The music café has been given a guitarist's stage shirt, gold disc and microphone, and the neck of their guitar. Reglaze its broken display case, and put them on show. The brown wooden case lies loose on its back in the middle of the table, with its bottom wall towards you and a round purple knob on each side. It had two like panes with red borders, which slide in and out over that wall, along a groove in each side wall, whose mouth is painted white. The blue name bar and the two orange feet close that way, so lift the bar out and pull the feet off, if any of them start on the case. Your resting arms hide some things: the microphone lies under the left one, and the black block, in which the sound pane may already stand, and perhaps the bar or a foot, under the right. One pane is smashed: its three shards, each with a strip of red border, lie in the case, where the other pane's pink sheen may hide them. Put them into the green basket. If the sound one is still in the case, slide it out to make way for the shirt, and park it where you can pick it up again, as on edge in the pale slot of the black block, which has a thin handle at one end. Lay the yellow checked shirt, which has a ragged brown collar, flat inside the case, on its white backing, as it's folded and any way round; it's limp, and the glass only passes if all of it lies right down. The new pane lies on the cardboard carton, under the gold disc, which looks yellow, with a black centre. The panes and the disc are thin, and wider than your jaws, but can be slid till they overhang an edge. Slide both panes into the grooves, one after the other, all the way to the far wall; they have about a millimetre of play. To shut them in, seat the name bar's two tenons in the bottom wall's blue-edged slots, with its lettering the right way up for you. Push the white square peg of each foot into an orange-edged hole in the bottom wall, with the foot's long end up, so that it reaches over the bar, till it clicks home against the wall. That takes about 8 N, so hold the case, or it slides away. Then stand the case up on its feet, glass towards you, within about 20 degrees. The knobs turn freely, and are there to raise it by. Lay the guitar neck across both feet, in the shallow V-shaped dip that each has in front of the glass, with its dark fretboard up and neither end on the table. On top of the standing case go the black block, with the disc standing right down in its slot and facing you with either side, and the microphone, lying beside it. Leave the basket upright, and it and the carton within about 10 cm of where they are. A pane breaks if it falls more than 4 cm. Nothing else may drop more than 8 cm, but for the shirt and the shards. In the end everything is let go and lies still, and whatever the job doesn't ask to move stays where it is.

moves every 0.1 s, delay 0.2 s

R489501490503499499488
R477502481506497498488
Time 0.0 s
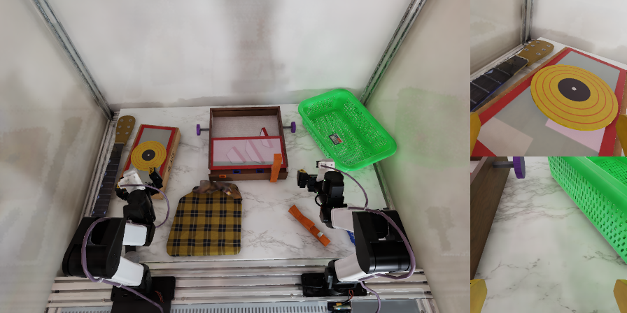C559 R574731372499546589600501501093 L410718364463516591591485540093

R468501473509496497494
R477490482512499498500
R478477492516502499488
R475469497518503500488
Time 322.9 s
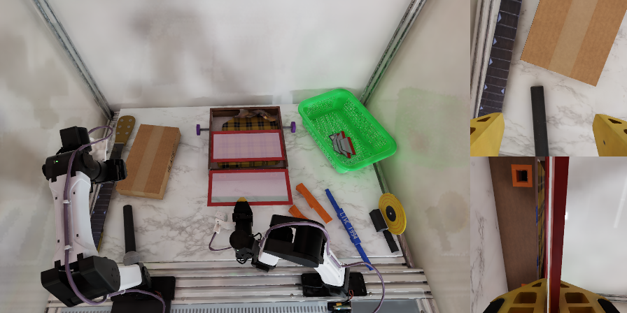C559 R504728343497506600496400505003 L403689348492591540598500520060

R499504500500500502498
R499506501500500501498
R499506501
R499503500
R499501500
R499501500500500500514
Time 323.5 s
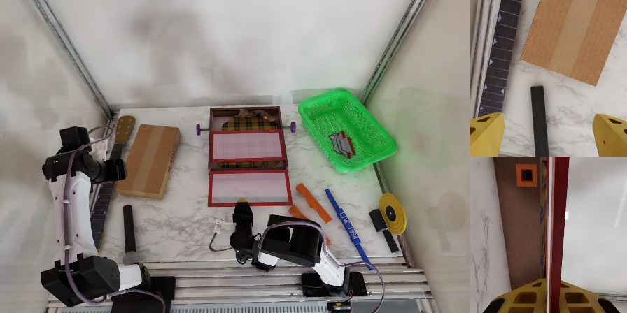C559 R504729343497505600497400505003 L403689348492591540598500520060

R499501500500500500505
R498502501500500500506
R498502501
R498502501
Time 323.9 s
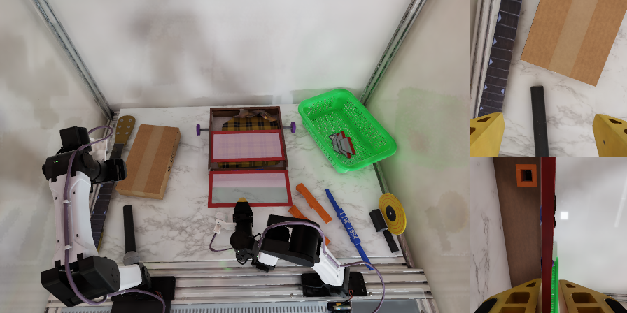C559 R504729343497505600497400505009 L403689348492591540598500520060

R498502502
R498502503
R498502503
R498501503
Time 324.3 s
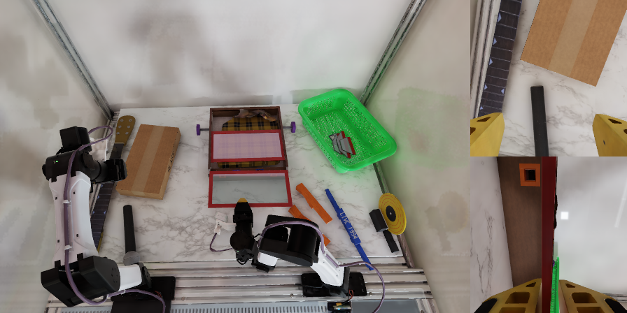C559 R505731343497506600497400505011 L403689348492591540598500520060

R497499502
R496499502
R496499501
R496499501
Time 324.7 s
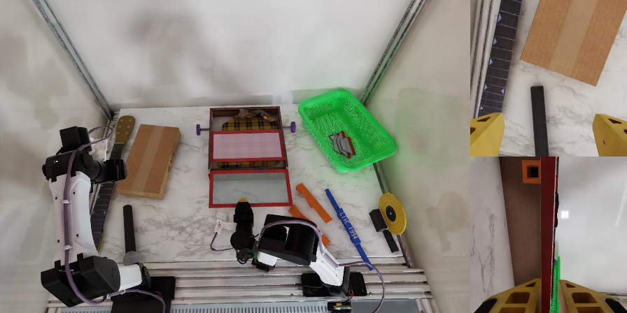C559 R505731344498506600497400505011 L403689348492591540598500520060

R496499501
R496499501
R497499501
R498500500
hold
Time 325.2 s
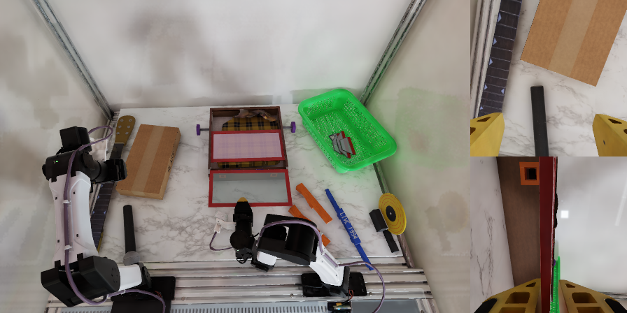C559 R505731344498505600498400505011 L403689348492591540598500520060

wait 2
R498501500
R497501500
R496501501499498499500
R496501503
R497501505
R498501507
R499502509
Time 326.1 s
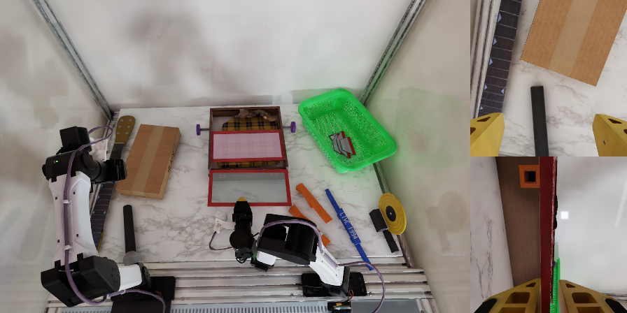C559 R504731345497505600498400505011 L403689348492591540598500520060

R499503509
R500504509
R500505508
R501505508499500498500
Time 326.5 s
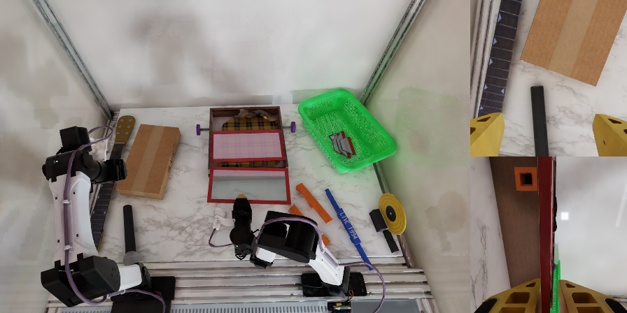C559 R504730348497505600499400505011 L403689348492591540598500520060

R500503506
R500502504
R500502501
hold
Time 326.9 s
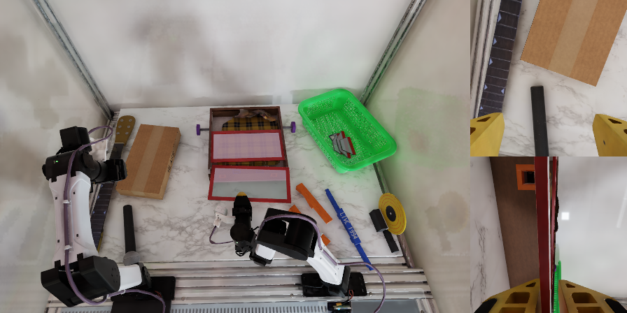C559 R504731350497506600498400505011 L403689348492591540598500520060

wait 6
R500501500
R501500499499501498500
R501499498499501498495
R501498498500501499495
R501493496500501500493
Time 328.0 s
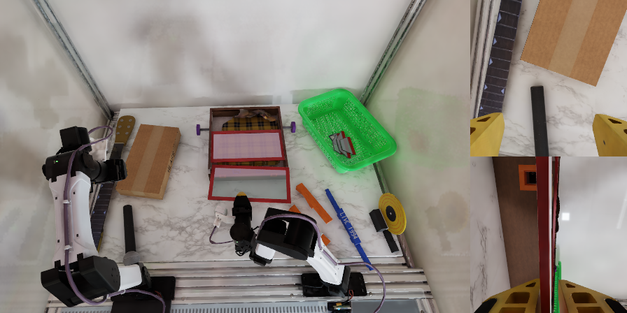C559 R504732349497507600496400507007 L403689348492591540598500520060

R501490495
R501487493
R502486492
R501484489500500500498
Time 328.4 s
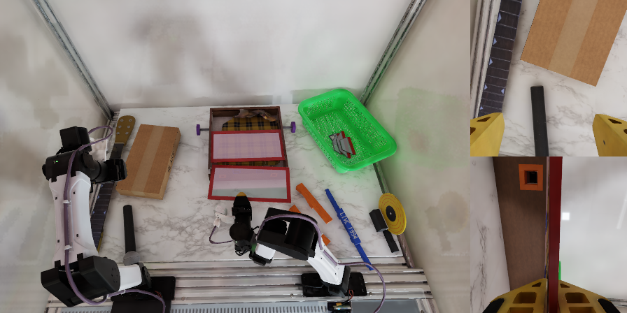C559 R504732350497506600496400506004 L403689348492591540598500520060

R499482487501498502498
R500484485501497503498
R500485485501496503498
R499485486502497503498
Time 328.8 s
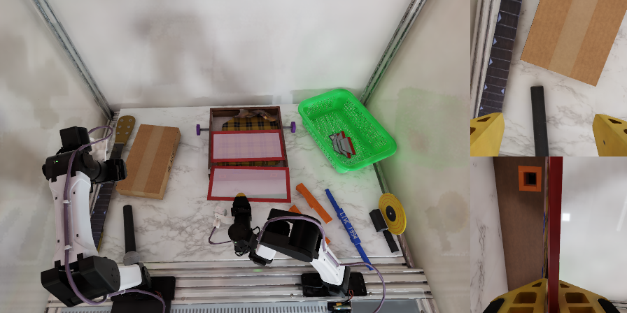C559 R503730348496507600494400507004 L403689348492591540598500520060

R499486490502498503498
R499486492502498504498
R499486492502498504498
R499486492502498504498
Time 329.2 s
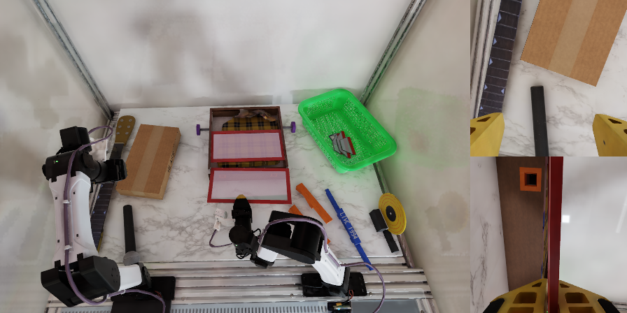C559 R503730347495508600494400507004 L403689348492591540598500520060

R499486492502498504498
R499487494502498504498
R498488497501499504498
R498491499501500504498
R499494500501500504498
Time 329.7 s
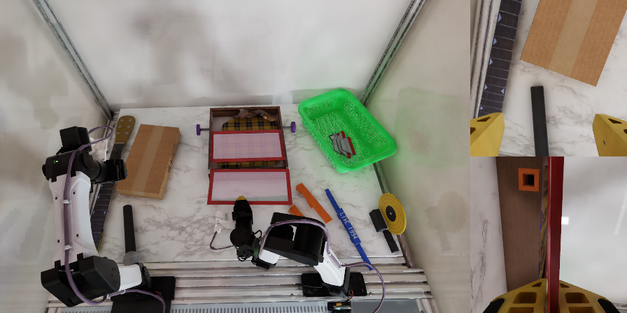C559 R504729345494507600493400507003 L403689348492591540598500520060

R500498501
R501498502
R501499502
R501500502
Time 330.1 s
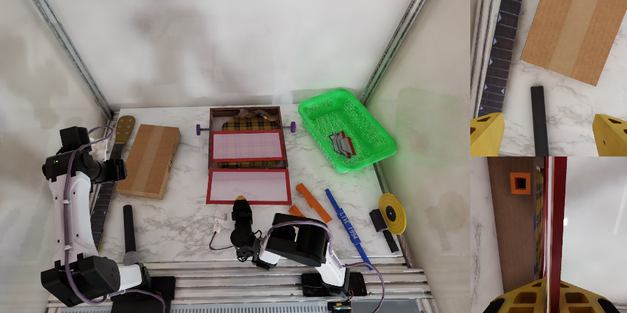C559 R503727344493506600496400506003 L403689348492591540598500520060

hold
hold
R500502501
R499504500500500501498
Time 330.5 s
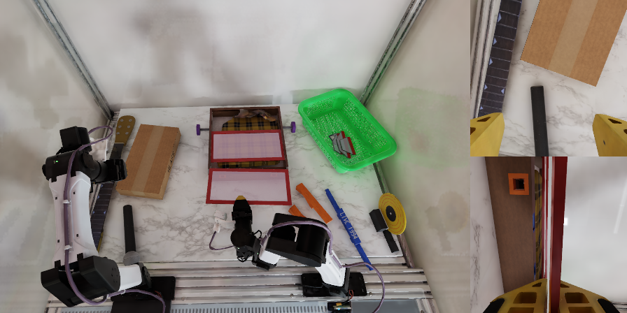C559 R503726344493506600497400506003 L403689348492591540598500520060

R499507500
R499511501
R499513501
R499516500499500496498
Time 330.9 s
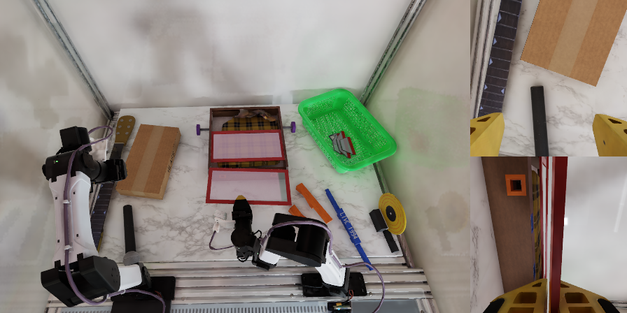C559 R503726344493505600499400505003 L403689348492591540598500520060

R499515500499500496498
R499514500499500496498
R499513501499500496514
R499515501499500496508
